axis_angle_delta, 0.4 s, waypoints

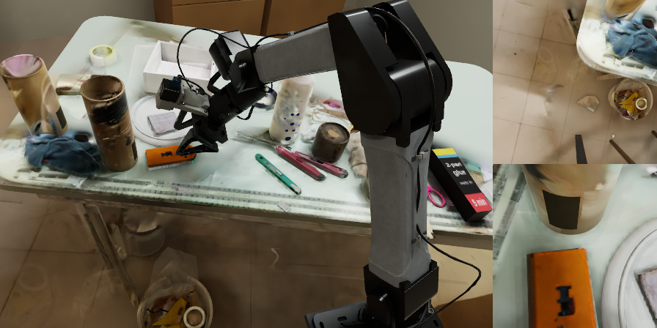R 403 -48 50, 6 71 -71, 100 -5 4, 68. L 273 334 315, 47 -2 -88, -2 -100 1, 92. Camera -87 -5 555, 61 -24 -76, -23 -97 11

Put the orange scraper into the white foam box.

right position: -1.3 0.0 1.7; rotation: 0.59 -0.50 0.63 5.8; gripper: 6.7
left position: 0.0 0.0 0.0; rotation: 0.32 -0.94 -0.11 0.1
